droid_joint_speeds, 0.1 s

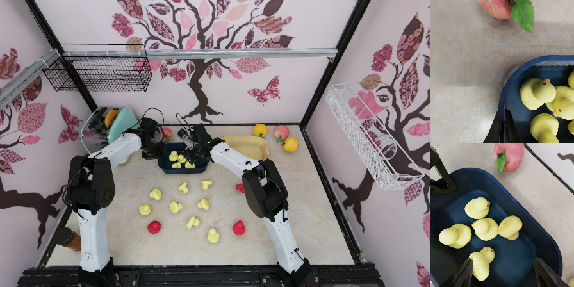R joints 35 130 107 -25 -3 -16, 489 48 95, 52 42 -74, 74 -65 14, 72. L joints -11 127 102 -44 3 -12, 501 205 51, 34 -10 -93, 2 -99 12, 6. Camera -64 -53 796, 65 -1 -76, -2 -100 0

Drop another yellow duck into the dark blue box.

[0.04, -0.40, -0.47, -0.17, -0.13, -0.26, 0.23, 0.00, 0.00, 0.00, 0.00, 0.00, 0.00, 1.00]
